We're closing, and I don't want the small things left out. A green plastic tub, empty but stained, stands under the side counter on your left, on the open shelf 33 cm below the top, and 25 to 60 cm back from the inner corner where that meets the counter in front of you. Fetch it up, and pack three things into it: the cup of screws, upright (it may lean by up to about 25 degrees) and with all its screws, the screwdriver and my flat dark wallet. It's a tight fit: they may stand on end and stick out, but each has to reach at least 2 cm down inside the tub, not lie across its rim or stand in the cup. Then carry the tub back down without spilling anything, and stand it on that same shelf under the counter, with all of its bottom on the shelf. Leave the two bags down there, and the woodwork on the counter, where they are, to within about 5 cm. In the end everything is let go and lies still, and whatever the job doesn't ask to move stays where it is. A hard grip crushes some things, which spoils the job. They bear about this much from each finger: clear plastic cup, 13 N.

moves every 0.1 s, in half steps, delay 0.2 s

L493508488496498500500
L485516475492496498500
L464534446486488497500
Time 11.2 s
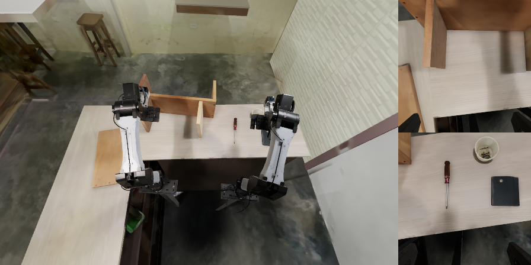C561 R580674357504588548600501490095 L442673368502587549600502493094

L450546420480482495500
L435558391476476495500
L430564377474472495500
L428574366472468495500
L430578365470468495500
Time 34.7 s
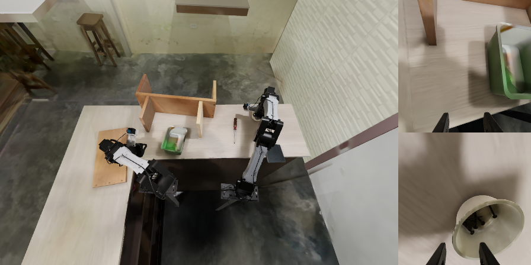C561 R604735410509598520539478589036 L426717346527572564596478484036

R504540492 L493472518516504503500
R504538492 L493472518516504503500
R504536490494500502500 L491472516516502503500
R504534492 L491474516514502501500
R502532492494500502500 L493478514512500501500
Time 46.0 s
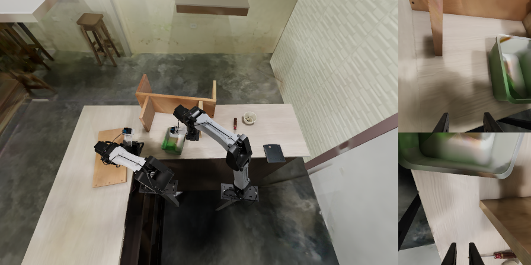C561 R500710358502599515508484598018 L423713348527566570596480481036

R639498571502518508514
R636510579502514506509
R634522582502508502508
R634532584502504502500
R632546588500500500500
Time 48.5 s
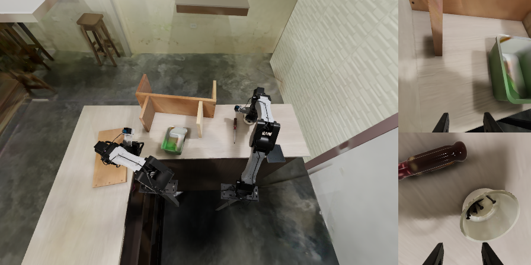C561 R587728400508598517539481590041 L423713348527566570596480481036

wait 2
R506510506502500500500
R509520514506500498500
R513540517
R515556513
R512568505498502500495
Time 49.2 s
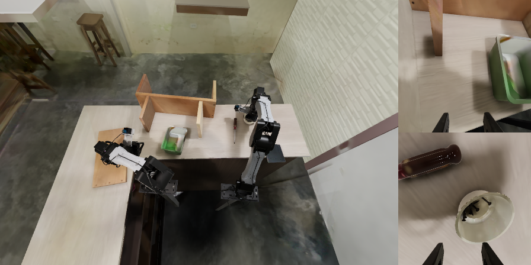C561 R588728402508598520538478590041 L423713348527566570596480481036

R510570500496502502495
R504558494494502502494
R502548490494502502500
R503534488
R503524488
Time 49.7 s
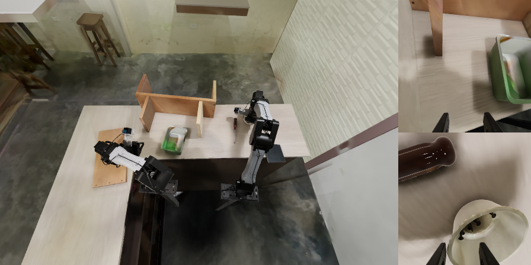C561 R589738404508598520539479590035 L423713348527566570596480481036

R503518488
R501516486
R501516486
R501516486
R501514486
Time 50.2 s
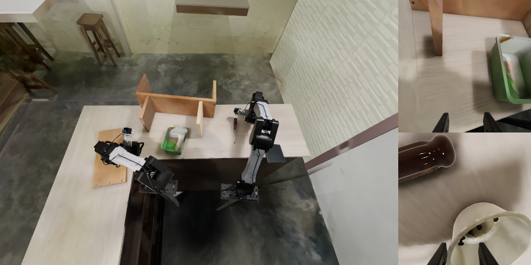C561 R589740404508598520539478590035 L423713348527566570596480481036

R500510490
R500506494
hold
hold
hold
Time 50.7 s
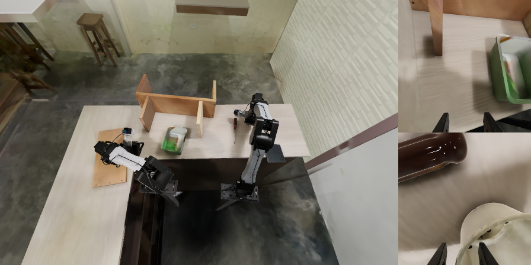C561 R589742402508598518539481590035 L423713348527566570596480481036

R500500500500500500472
R500500500500500500472
R500500500500500500487
hold
hold
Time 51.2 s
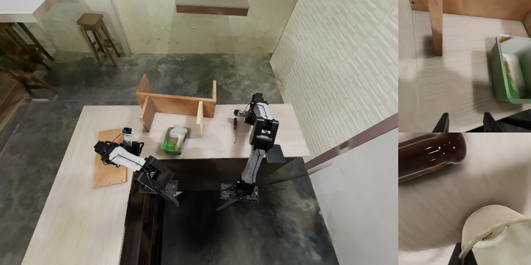C561 R589742402508598518539481590005 L423713348527566570596480481036

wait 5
R498488496498500500500
R496476490494500500500
R498464496498500500500
R502450506502500498500
R502454510
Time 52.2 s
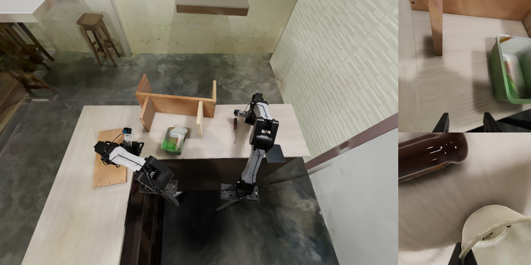C561 R589741401507599515539483590005 L423713348527566570596480481036

R502460510506500498500
R502470506
R502472508
R502472508
R502470508
R502474508
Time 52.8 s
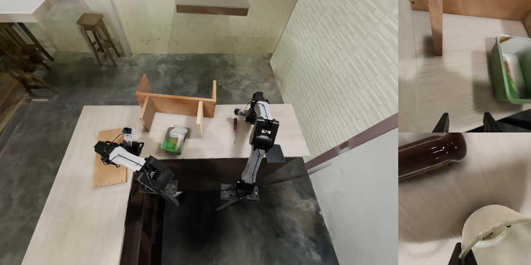C561 R589739402508598516539483590005 L423713348527566570596480481036

R502476506
R500482504
R500484502
R500486502
R500488502
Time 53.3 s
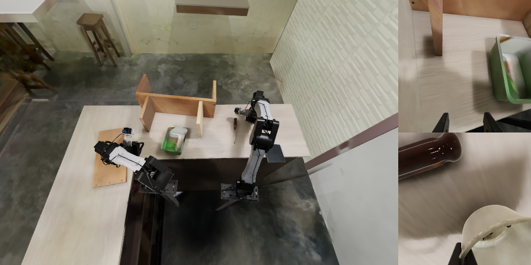C561 R589737402508598517539482590005 L423713348527566570596480481036

R500494502
hold
hold
hold
hold
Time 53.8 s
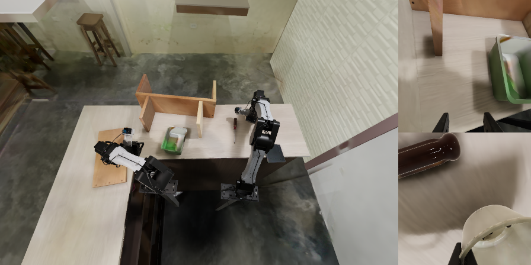C561 R589736402508598518539481590005 L423713348527566570596480481036

hold
R490496492
R479488483
R454474462498498500500
R431466443498496500500
R409460428496492500500
R406462419494492500500
R408468416494492500500
R412476410492494498500
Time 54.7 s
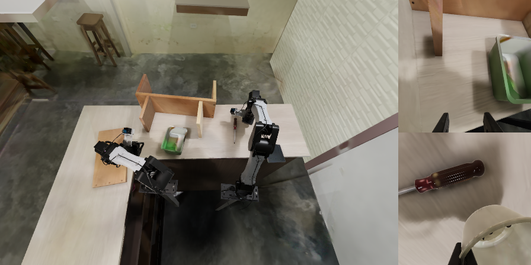C561 R577726393507598520535479591005 L423713348527566570596480481036

R412480406490494498500
R412482406490494498500
R414486406492494498500
R419488402492494498500
R421492402490494496500
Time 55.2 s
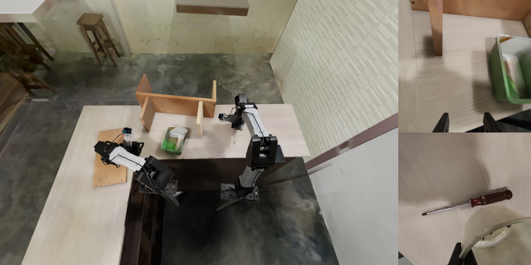C561 R557718378505598521527479594005 L423713348527566570596480481036

R420492404490494496500
R420496406490494496500
R420500404492494496500
R420500410492494494500
R418500416494492494500
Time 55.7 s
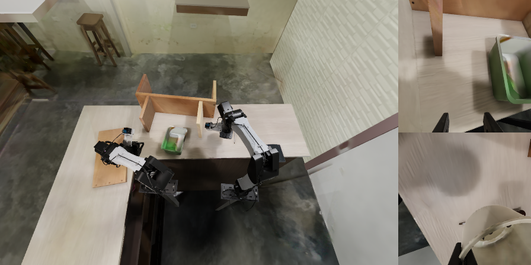C561 R537712361502598521517479596005 L423713348527566570596480481036

R411502430494492494500
R407502442496490494500
R398500463498490494500
R389504481498488494500
R386516501496488492500
